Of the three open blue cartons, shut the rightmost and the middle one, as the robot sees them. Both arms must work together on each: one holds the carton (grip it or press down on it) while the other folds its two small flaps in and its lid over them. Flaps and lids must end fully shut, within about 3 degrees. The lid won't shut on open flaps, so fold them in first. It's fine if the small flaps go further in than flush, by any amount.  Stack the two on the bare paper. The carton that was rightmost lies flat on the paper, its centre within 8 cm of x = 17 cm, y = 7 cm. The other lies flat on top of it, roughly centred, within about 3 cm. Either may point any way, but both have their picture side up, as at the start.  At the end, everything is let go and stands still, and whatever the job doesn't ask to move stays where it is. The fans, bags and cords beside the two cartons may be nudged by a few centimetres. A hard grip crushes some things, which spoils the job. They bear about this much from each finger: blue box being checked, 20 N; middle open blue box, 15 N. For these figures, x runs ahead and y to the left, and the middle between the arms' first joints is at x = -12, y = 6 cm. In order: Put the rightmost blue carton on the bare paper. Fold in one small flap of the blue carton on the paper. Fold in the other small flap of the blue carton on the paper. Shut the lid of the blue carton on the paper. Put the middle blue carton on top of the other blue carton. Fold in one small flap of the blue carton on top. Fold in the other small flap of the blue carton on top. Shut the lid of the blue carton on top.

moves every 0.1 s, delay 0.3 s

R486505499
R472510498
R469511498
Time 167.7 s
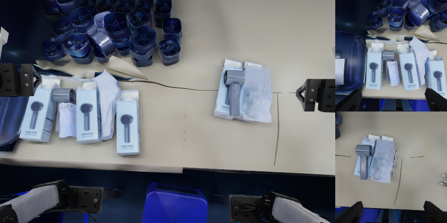C572 R585629305501589545600499500092 L408629312501588547600499499092

R468507497503501500500
R469505498505504499500
R464507498505503499500
R475504499505505499500
R476504501505506500500
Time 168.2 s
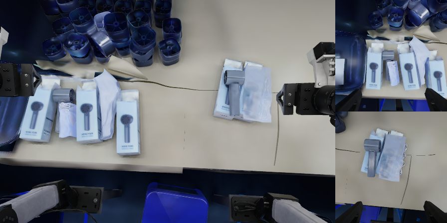C572 R574635304498591542600500505092 L408629312501588547600499499092

R473505501506506500500
R464508500506504500500
R475505500505505500500
R476504502506506500500
R473505502506506500500
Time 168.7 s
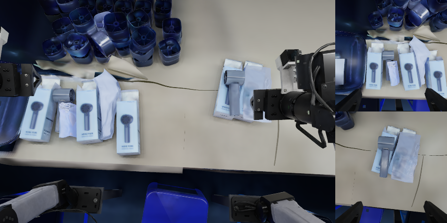C572 R559640303498590543600499507092 L408629312501588547600499499092

R464510500504504500500
R474509502503505500500
R474511505503506500500
R471512504503506500500
R463514502503504500500
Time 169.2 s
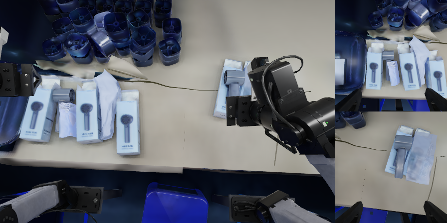C572 R545643302498589545600499508092 L408629312501588547600499499092

R472512503503504499500
R473512503504505499500
R471511503504505499500
R463514502504504499500
R472511503503504500500
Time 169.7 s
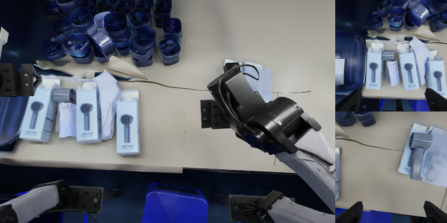C572 R532648302498589545600498508092 L408629312501588547600499499092

R471507504504504501500
R468504504505504501500
R459506503505502501500
R467502505505502501500
R468501506506503502500
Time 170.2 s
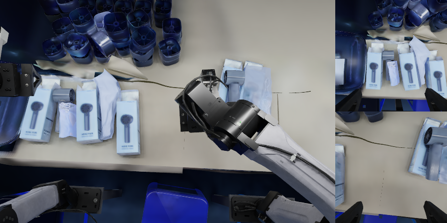C572 R520655301500589545600497507092 L408629312501588547600499499092

R465500505506504502500
R457503504506503502500
R466503503505502501500
R468504504505502501500
R466503504505503501500
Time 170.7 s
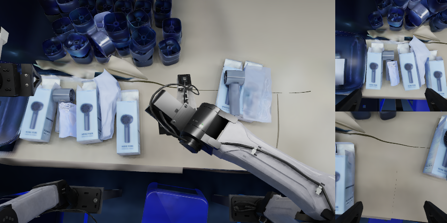C572 R505660301500589546600496508092 L408629312501588547600499499092

R458505503505502502500
R467505502505502501500
R468506501504502500500
R465504502505502500500
R459506502505502500500
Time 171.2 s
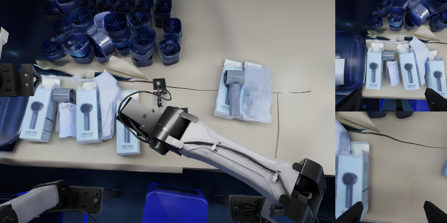C572 R491666300499588547600497509092 L408629312501588547600499499092

R471507499504501499500
R474511499503502498500
R475512500503502497500
R471513500503502498500
R476516497503501496500
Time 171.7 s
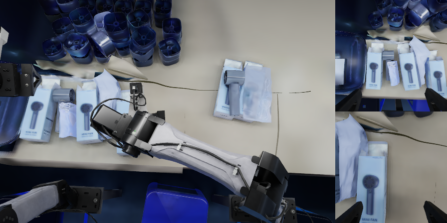C572 R476670301497587549600499510092 L408629312501588547600499499092

R486516497502501496500
R493514499502501496500
R498513500502502496500
R498511501503502497500
R498511500503501497500
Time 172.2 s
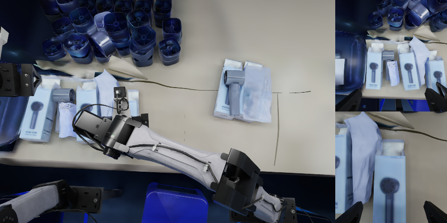C572 R465676301495587549600500510092 L408629312501588547600499499092

R497509500503501498500
R496510500503501498500
R496513500503501497500
R497514500503501497500
R498511500503501497500
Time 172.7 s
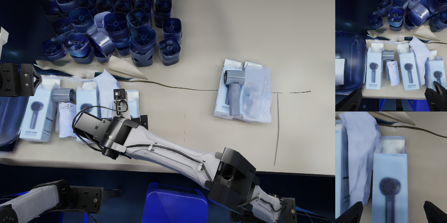C572 R464679301496587549600499509092 L408629312501588547600499499092

R498506500503501498500
R500505500503501497500
R500505500503501497500
R500505500503501497500
R500505500503501497500
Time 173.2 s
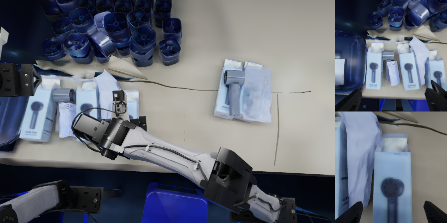C572 R463682301497587549600499509092 L408629312501588547600499499092

R500503500502500498500
hold
R500497502
R500497502
R500497501
R500498500
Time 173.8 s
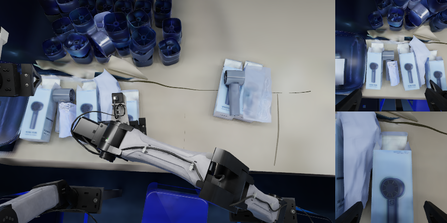C572 R463684300499586551600496509092 L408629312501588547600499499092

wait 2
R500502500500500500493
R500505500500500500493
R500508499
R500510499
R501514498
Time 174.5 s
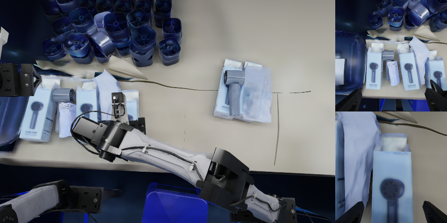C572 R463683301499586551600496509090 L408629312501588547600499499092

R502517498
R503519497
R502519497
R502519497
R503520496
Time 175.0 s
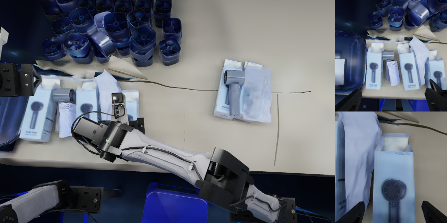C572 R462685301498586552600497509086 L408629312501588547600499499092

R503521496499501498500
R503522496
R503523496
R503523495
R503523495
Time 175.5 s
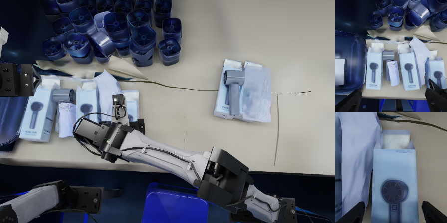C572 R462687301498586552600498508086 L408629312501588547600499499092

R503523495
R503523495
R504522496
R504518496
R504516496
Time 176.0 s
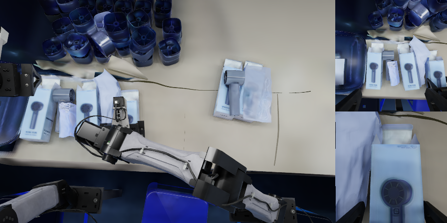C572 R462691300498586552600498508086 L408629312501588547600499499092

R504514497
R504513496
R505514496
R505514496
R504512497
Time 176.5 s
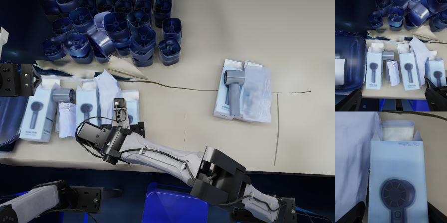C572 R461693300498586552600498508086 L408629312501588547600499499092

R502507498
R501502499
hold
hold
R500498500
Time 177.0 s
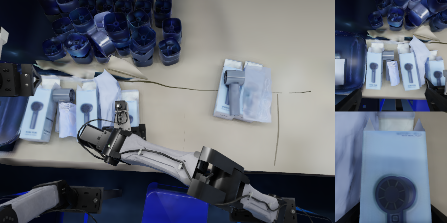C572 R463696299500586551600496508086 L408629312501588547600499499092

R500497501
R500497500
R500498500
R500498500
R500498500
R500498500
R500498500
R500498500
R500498500
R500498500
R500498500
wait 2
R500498500500501500495
R500498500500501500495
R500498500500500500495
R499498500500500500495
R499498501500500500495
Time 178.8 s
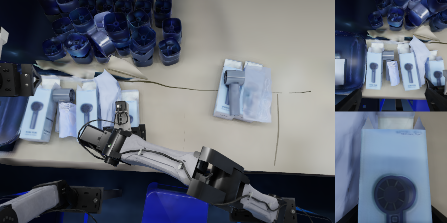C572 R463697299500586551600496507083 L408629312501588547600499499092

R499498501500500501495
R498498501501500501495
R498498501501500501495
R499498500500500500495
R499499500500500500495
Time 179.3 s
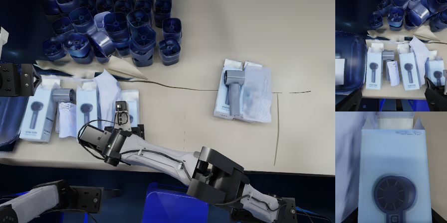C572 R463697299500586551600496507074 L408629312501588547600499499092

R499498500
R498498500
R498498500
R498498501500500501507
hold
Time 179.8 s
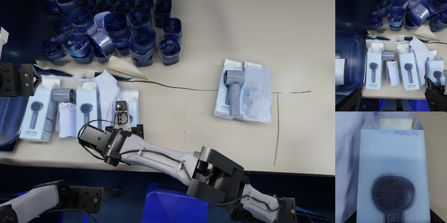C572 R463697299500586551600496507070 L408629312501588547600499499092

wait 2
R512492500 L507504500501505499500
R525484500 L514508499503511497500
R526484500 L514507499503511497500
R526474504500495501500 L519502499506515497500
R525469508500491502500 L523499501508517496500
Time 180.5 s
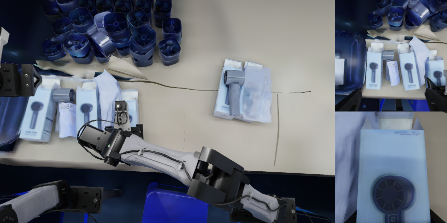C572 R464696299500586551600495507070 L408631312502589546600499498092

R531470510500489500500 L525502500508519496500
R528467512499484501500 L529504500509522495500
R524466512499479501500 L531505501509524494500
R518475508498480500500 L528502501509521494500
R516482506498477500500 L530502501510523494500
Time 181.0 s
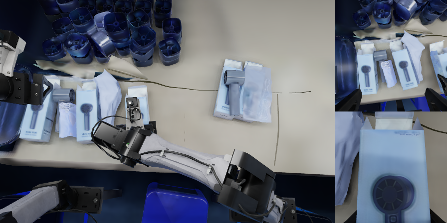C572 R474685299497585552599495513070 L414636311512588546598496483092

R515489503498473500500 L533503501511525493500
R516496501498470500500 L537506499511528492500
R513495502499469501500 L539506499511530492500
R508495502499468503500 L540505499512530492500
R506496501499467503500 L540505499512531491500
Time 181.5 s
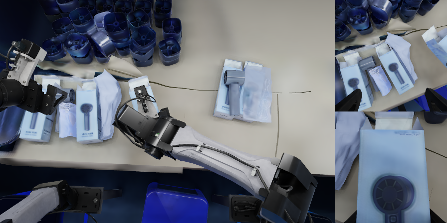C572 R483675302487586549593494535070 L422642310529585545591491460092

R506497501499466504500 L540505498512530491500
R506497500500466504500 L539505498512530490500
R506497499500465505500 L539507498511530490500
R506496498500465505500 L539508498510530490500
R506495497500465505500 L539510498509530490500
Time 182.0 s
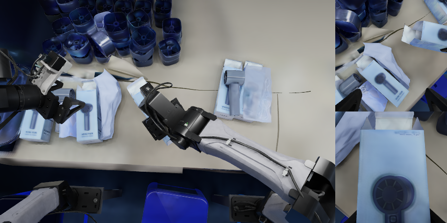C572 R491674304474588540577494563070 L434648309549578538572488432092

R507495495500465505500 L538512497509530489500
R509496493499465505500 L538512496509530489500
R511497490498465504500 L537511495508530489500
R513497489498465504500 L538510495508530489500
R512495489498464504500 L537511494508529489500
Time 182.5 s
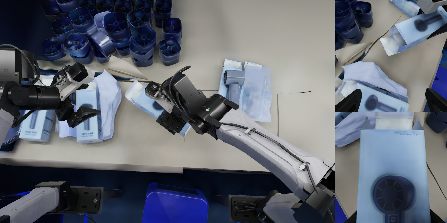C572 R496672307461588529552495585070 L446654309566571525544490411092

R509492491498466505500 L539512493507528488500
R506492492498468505500 L540513492506527488500
R502500490496476504500 L540514492504520490500
R499506487494484503500 L536512493503512492500
R498507487494490504500 L531508494501507493500
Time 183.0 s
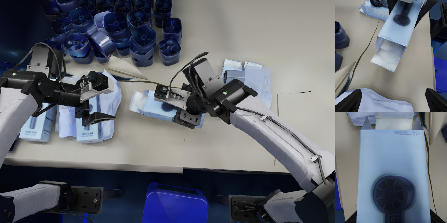C572 R503670308454588515520494598070 L459661308576565505510495401092

R497504490494493504500 L522503498499503493500
R496504492495494504500 L518501500498500494500
R497504493495495504500 L517504498496500495500
R497503494495497504500 L517505495495500495500
R498502495496498503500 L515504496495500496500
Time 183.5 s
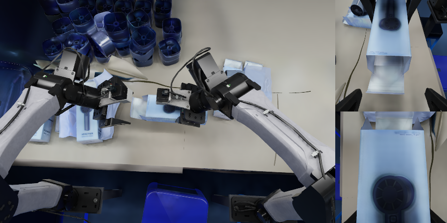C572 R504670306453588508506494600070 L470667307579562497495502400092

R498502496497499502500 L513504496495500496500
R499502497 L512504497495500497500
R500502499 L512506496495500497500
R501502499 L511506496495500498500
R501502500 L508506496495500498500
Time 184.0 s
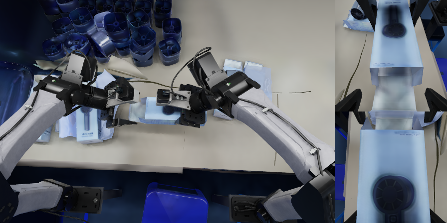C572 R503670305449586504503497600070 L475668307580560498496502400092

R501502500 L505504497495500499500
R501502500 L502504496495500499500
R501502500 L502504495495500499500
R501502500 L502504495495500499500
R501502499 L502504495495500499500
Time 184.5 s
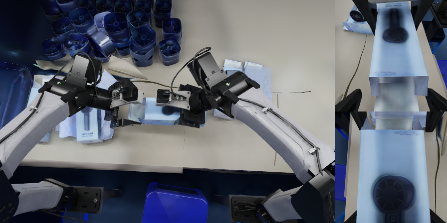C572 R502670305449586503503498600070 L477669307581559498495502400092

R502501499 L502503496495500499500
R501501499 L502502496496500499500
R501501499 L502500496
L502499497
L501498498
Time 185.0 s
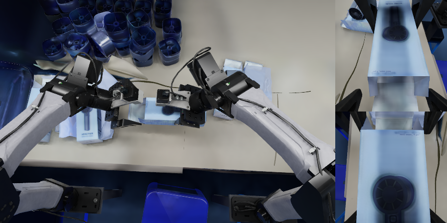C572 R502670305449586503503498600070 L477670307580559497496500400092

L501498498
hold
hold
hold
hold
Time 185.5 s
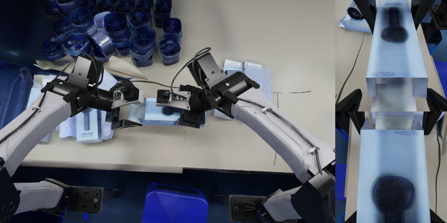C572 R502670305449586503503498600070 L478670306581559496496498400092

L501500499500500500460
L503500498500500500460
L503500499500500500463
L502499501501500500482
L501498502502500500491
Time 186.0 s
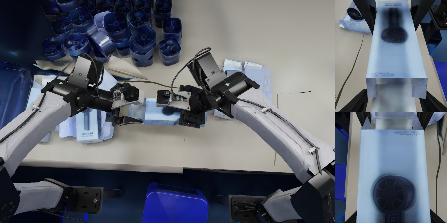C572 R503671305449586503503499600070 L478670305581558495496497400063

L500498503
L504498503
L508498503
L510498503
L509499504
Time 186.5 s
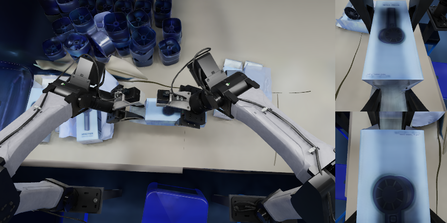C572 R503671305450586503503499600070 L478670304581558494496496400036

L505499506
L502500506503498501500
L487497507503499501500
L472494508503499501500
L473494506503500501500
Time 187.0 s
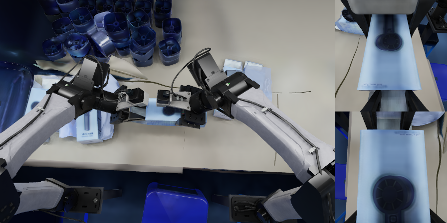C572 R503671305450587503504499600070 L481670304581558493495495400036

L466491506503501500500
L464489503504503499500
L463490502503503499500
L469508500502503500500
L480524496501505500500
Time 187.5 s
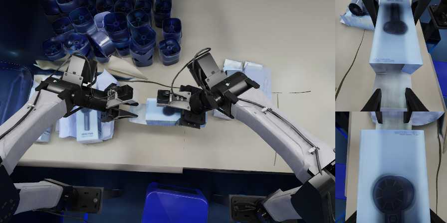C572 R503671305450587503504499600070 L472670306581559496498496400036

L486530495501504500500
L494537495501503500500
L500539499503502499500
L504533504505502499500
L515513507505501499500
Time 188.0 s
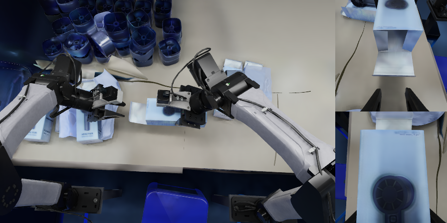C572 R503671305450587503504499600070 L463676306581559494497495400036

L528493508505501499500
L525474507504500499500
L514461507503498499500
L509452510505497500500
L510450509504497500500
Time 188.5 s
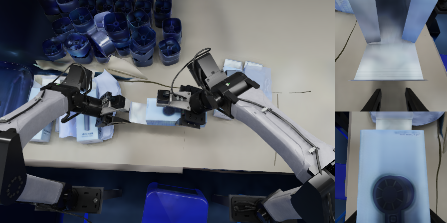C572 R503671305450587503504499600070 L468685304581558491493495400036

L514463503
L515476500
L510485500499498503500
L508489504502497503500
L507490507504497503500
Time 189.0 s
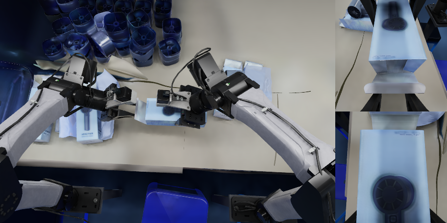C572 R503671305450586503503499600070 L474672306582556493494498400036

L508492508505497502500
L505492509506498502500
L504493510506497502500
L504494510506498502500
L506495509506498502500
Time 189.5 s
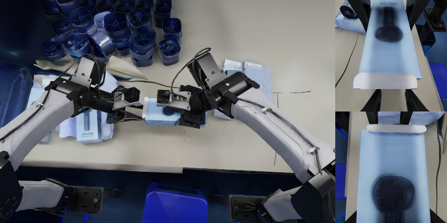C572 R503671305450586503503499600070 L479671304582557490493492401036

L506496509506498501500
L505496509506498501500
L504495508506499501500
L503495506506499501500
L503495506506499501500
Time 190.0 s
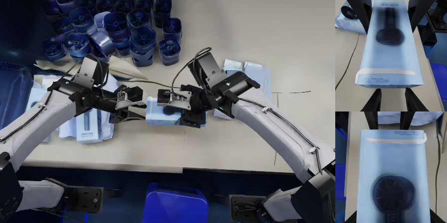C572 R503671305450586503504499600070 L480671304581558491495493400036

L503495506506500500500
L503495506506500500500
L502495505505500500500
R498499499 L502494505505500500500
R498499498 L502494504504500499500
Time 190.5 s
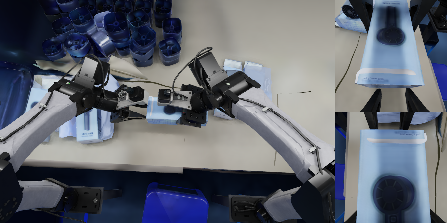C572 R504671306450587504505498600070 L481672305581558492496493400036

R498499498 L501494504504500499500
R498499498 L501494504503500498500
R498499498 L501495503
R498499498 L501495502
R498499498 L501496502
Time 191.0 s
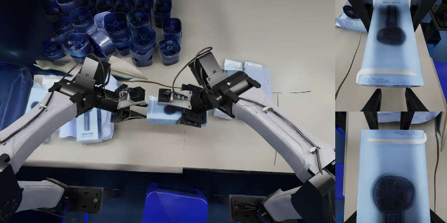C572 R504671306451587504505498600070 L481672305580560494496496400036

R498499498 L501496501
R498499498 L501496501
R498500498 L501496501
R498500498 L486495501500496499540
R498500498 L471493502499493500540
L467495498497492500536
R502503503501507498500 L462501492492487502517
